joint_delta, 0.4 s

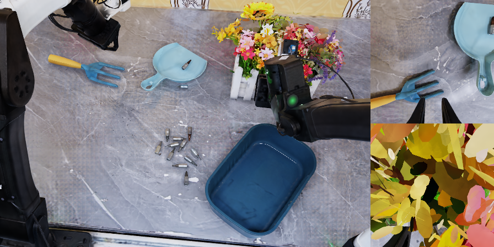R joints 28 98 43 16 24 19, 405 -167 90, 82 -3 -57, -4 -100 -1, 54. L joints -5 121 102 -54 9 24, 474 242 114, 28 -17 -94, -49 -87 1, 22. Camera -118 -4 726, 52 5 -85, 9 -100 -1

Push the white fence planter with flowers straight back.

R488504498483517518513 L500500500500500500501
